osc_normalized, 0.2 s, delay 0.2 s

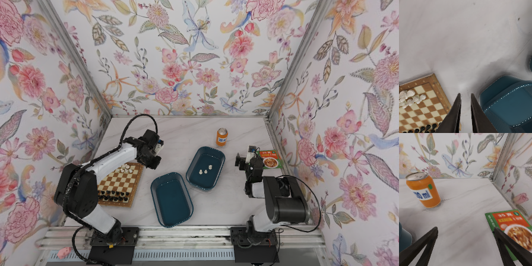R 369 -328 89, 94 -10 -34, -9 -99 4, 95. L 309 168 92, 19 -8 -98, -41 -91 0, 18. Camera -120 -60 882, 63 -1 -77, 0 -100 1

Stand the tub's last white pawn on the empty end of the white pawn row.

[0.000, 0.000, 0.000, 0.000, 0.000, 0.000, -1.00, 0.004, -0.174, 0.021, -0.009, -0.025, -0.103, 0.63]
